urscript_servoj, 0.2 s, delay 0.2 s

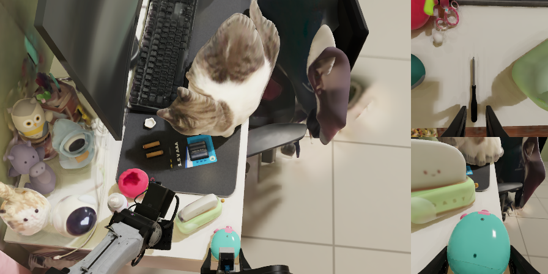R joints 91 115 33 -30 71 113, 158 -51 13, 95 -11 -30, -12 -99 0, 68. L joints -31 80 37 -35 -3 -18, 218 110 30, 22 -7 -97, -22 -98 2, 25. Camera -115 27 1219, 43 -5 -90, -11 -99 0
servoj([1.5820, 2.0153, 0.5813, -0.5150, 1.2422, 1.9646]) # right
rq_move(70) # right
servoj([-0.5376, 1.3945, 0.6496, -0.6044, -0.0539, -0.3194]) # left
rq_move(188) # left

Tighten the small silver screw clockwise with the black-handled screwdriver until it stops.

rq_move(85) # right
servoj([-0.5362, 1.4324, 0.6057, -0.5547, -0.0561, -0.3176]) # left
rq_move(196) # left
